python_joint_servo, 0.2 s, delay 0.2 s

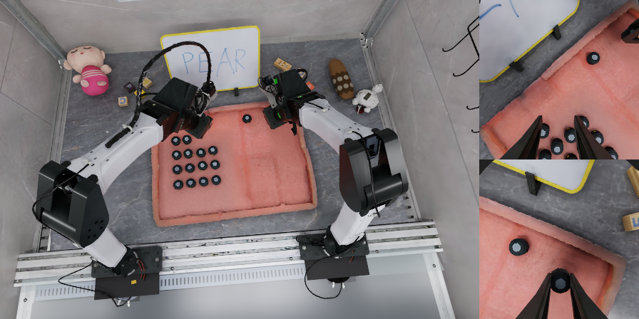R joints 16 109 72 -28 -4 -9, 419 -167 49, 38 19 -90, 43 -90 0, 28. L joints -31 108 81 -36 4 7, 389 58 95, 35 -30 -89, -63 -77 1, 47. Camera 26 -27 827, 30 -2 -95, -8 -100 0
right.servo_j([0.277, 1.904, 1.259, -0.484, -0.077, -0.150])
right.gripper.move(0.028)
left.servo_j([-0.543, 1.887, 1.413, -0.624, 0.066, 0.127])
left.gripper.move(0.047)

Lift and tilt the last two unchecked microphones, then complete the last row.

right.servo_j([0.023, 1.525, 0.766, 0.177, -0.536, -0.336])
right.gripper.move(0.018)
left.servo_j([-0.786, 2.275, 1.948, -0.776, -0.220, -0.398])
left.gripper.move(0.048)
